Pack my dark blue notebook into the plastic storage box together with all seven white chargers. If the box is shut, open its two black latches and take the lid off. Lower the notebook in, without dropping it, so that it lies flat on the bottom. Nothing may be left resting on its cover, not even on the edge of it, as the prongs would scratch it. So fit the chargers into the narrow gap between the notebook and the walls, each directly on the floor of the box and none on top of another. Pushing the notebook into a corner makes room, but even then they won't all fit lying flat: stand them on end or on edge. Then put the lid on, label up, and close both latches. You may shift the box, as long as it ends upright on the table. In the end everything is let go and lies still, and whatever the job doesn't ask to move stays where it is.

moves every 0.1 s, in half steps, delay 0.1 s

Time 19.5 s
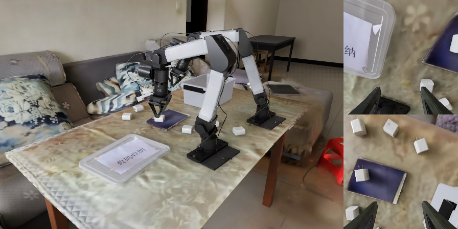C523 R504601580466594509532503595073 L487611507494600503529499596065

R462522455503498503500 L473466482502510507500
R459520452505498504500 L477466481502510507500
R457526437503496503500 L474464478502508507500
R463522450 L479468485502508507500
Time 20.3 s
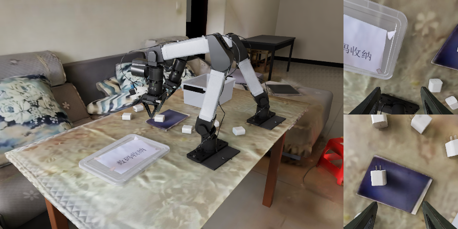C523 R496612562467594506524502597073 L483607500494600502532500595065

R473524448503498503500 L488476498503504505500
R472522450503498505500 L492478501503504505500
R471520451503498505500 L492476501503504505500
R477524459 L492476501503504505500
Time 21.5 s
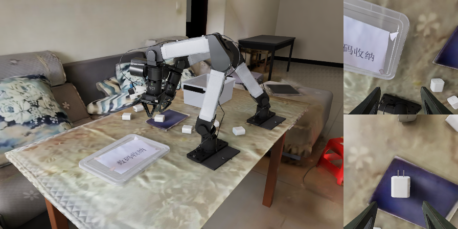C523 R490623550467594505520502598073 L482606499493600503534500594065

R496524502 L496484502
R496516502 L499490502
R496514502 L500492503
R496508502 L503496500500500500500
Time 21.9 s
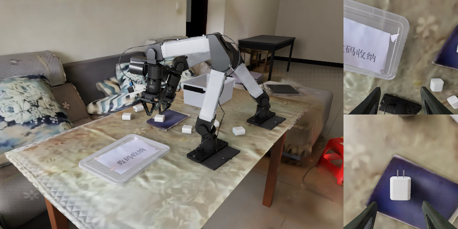C523 R490625550467594505520502598073 L482605499492600503534500594065

R493504502503502503500 L507502498
R493504502 L506502500
R494504500 L506500500
R497506503 L506500500
R497506503 L506502500
R497506503 L506502500
R497506503 L506500500
R497506503 L506500500
R499506502 L506502500
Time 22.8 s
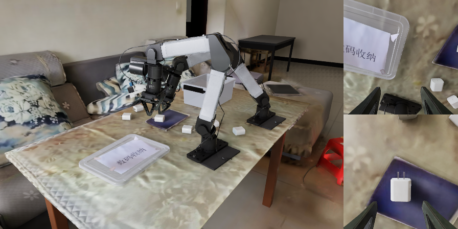C523 R489624550466594505520502598073 L482605499492600503534500594065

R500506500 L506500500
R500508500 L506502500
R501508498 L506500500
R501506498 L506500500
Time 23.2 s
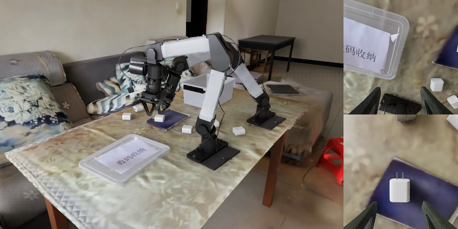C523 R489624550465594506521501598073 L482605499492600503534500594065

R503508497 L506500500
R501508498 L506500500
R501514498 L506500500
R500520497 L506502500
R500534497501502496500 L506502500
R500548497502504494500 L506504500
R503542497502504494500 L506506500
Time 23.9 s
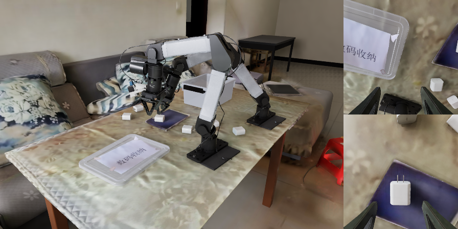C523 R487626550465593506521501598073 L482605499491600503534500594065

R504538498502502494500 L506506500
R500532497 L506506500
R498530496 L506506500
R501532496 L506506500
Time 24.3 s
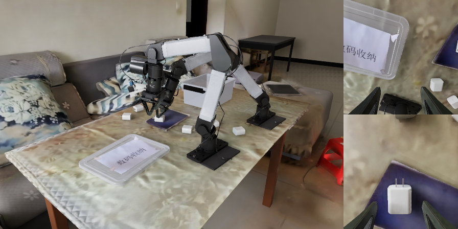C523 R487630551466594507522500598073 L482605499491600503534500594065

R500528497 L504504501
R500526497 L503504500
R500524497 L502502501
R501524498
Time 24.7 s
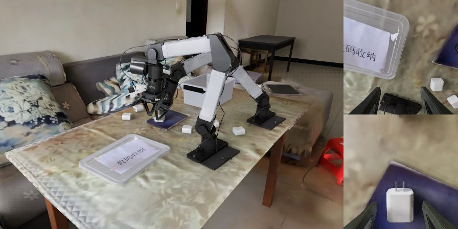C523 R486633550466594507522500598073 L482605499492600503534500594065

R501522498
R501518498
R503516500
R503514500
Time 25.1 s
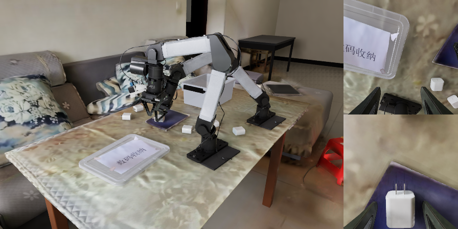C523 R486634550466594507522500598073 L482605499492600503534500594065

R503510500
R503510500
R501510498
R503510500
R503510500
R501510498
R501510498
R501510498
R501510498
R501508498
R501506498
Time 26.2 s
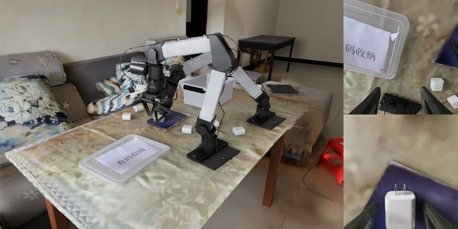C523 R486635550467594508522500598073 L482605499492600503534500594065

hold
hold
hold
R501500498500500500460
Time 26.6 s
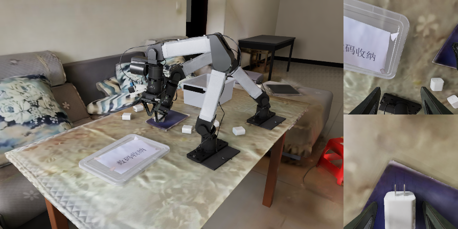C523 R486636550467594508522500598073 L482605499492600503534500594065

R501500498499500502460
R501502498500500500460
R503502500498500499460
R503500500498500499460
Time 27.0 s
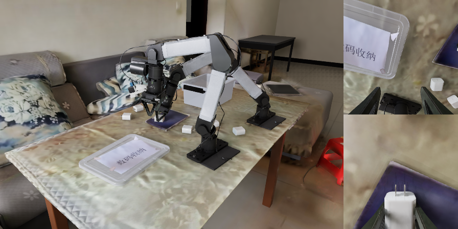C523 R486636550466594508522500598042 L482605499492600503534500594065

R504500498498500499460
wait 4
R498490499499500502490
R496478499
R497450497499500504490
R496420499498500506490
R513406500498500509490
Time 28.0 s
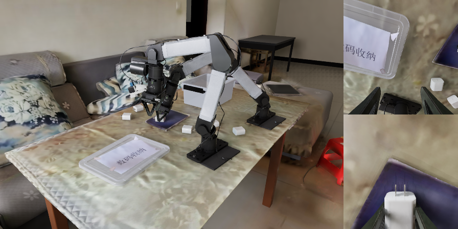C523 R488635551471595508522498597042 L482605499492600503534500594065

R527394499498500512490
R534364500498500514490
R534342500497500516490
R526330509497496516490
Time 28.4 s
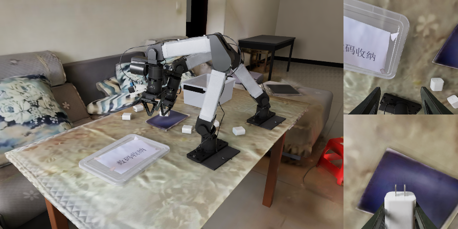C523 R494624551472596508522498597042 L482605499492600503534500594065

R523326519498490514490
R503360515497492519490
R510384525499484517490
R534404540499478510490
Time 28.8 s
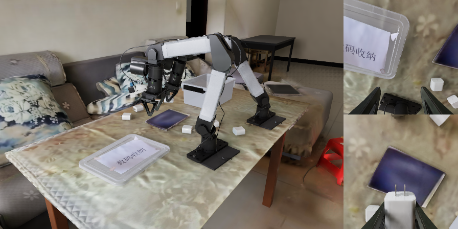C523 R499608553472596508520498598042 L482605499492600503534500594065

R549408550500474503490
R537418537499478507490
R544430532499474507490
R556438532499470504490
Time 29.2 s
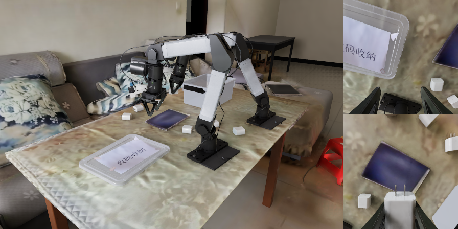C523 R505601561474596507512496599042 L482605499492600503534500594065

R571440537497466500490
R553442530497472503490
R555448528498470506490
R567458526497466503490
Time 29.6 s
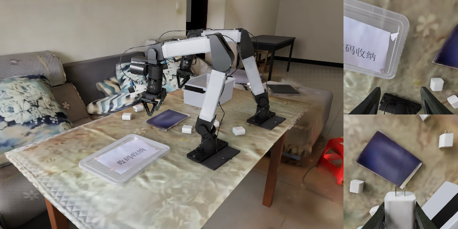C523 R514597568477597505501496600042 L482605499492600503534500594065

R582458528496462502490
R561456521498470506490
R562460516496468507490
R572470514495464506490
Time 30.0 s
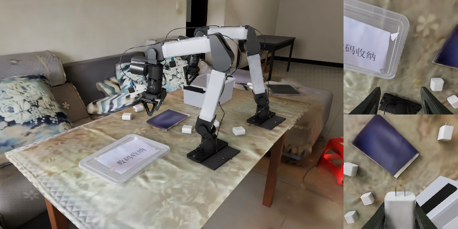C523 R524595573479598501488496599042 L482605499492600503534500594065

R586476513493460505490
R565472510495468506490
R564476502495466509490
R571486500494464508490
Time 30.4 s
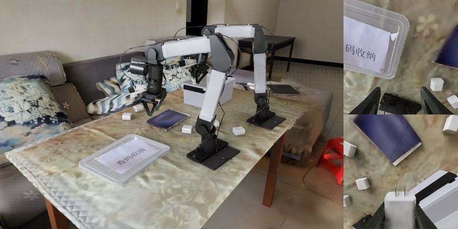C523 R536594576482598497475498597042 L482605499492600503534500594065

R585490502492460509490
R561484499494468510490
R560490491494466513490
R569502487492464512490
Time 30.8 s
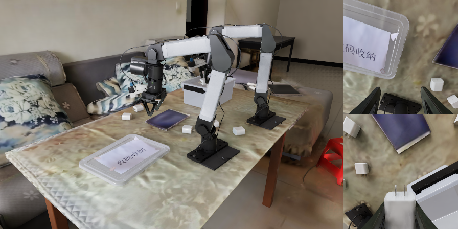C523 R548596578483598492463501593042 L482605499492600503534500594065

R580508487492460512490
R554496489494468516490
R550504482494466516490
R555518479493466518490
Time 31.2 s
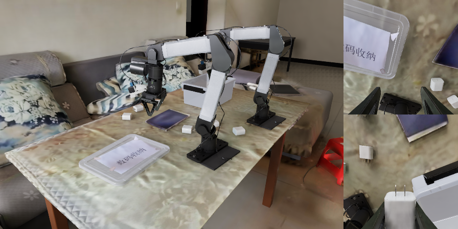C523 R559599578483598488451503587042 L482605499492600503534500594065

R566528475493464518490
R544514480493470518490
R535520477494470519490
R534536476494470519490
